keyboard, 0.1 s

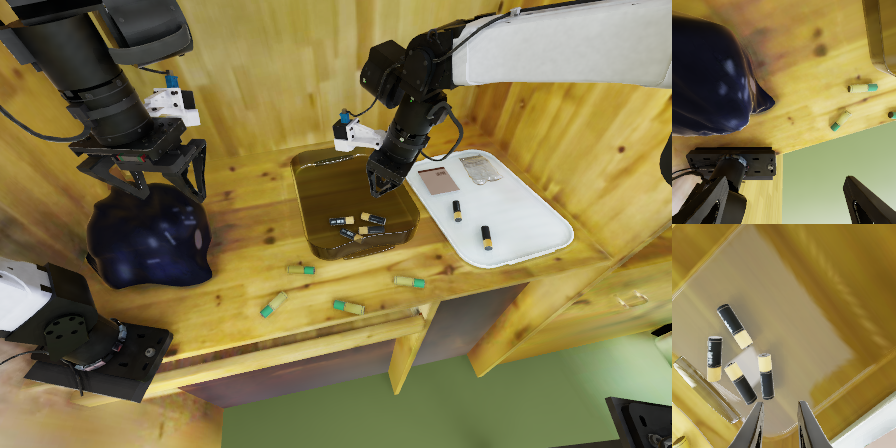R 54 362 403, -29 95 10, 48 5 88, 26. L -241 238 280, 0 100 -1, 98 0 -17, 85. Camera 439, -6 75 66, 100 7 0

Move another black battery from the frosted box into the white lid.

R> a1 f2 L> x1
